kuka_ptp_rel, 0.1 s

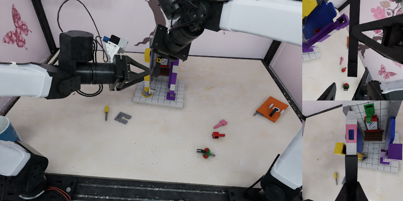R joints 47 94 89 -44 13 48, 330 -4 244, 60 32 -74, 3 -93 -38, 14. L joints -28 67 32 18 39 -48, 259 44 214, 37 -90 -23, -42 -38 82, 47. Camera -193 5 543, 72 2 -69, 5 -100 3

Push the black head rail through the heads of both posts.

R: GRIP(0.4)
L: PTP_REL {A1 -0.88, A2 2.02, A3 0.54, A4 1.53, A5 -0.54, A6 -0.17}
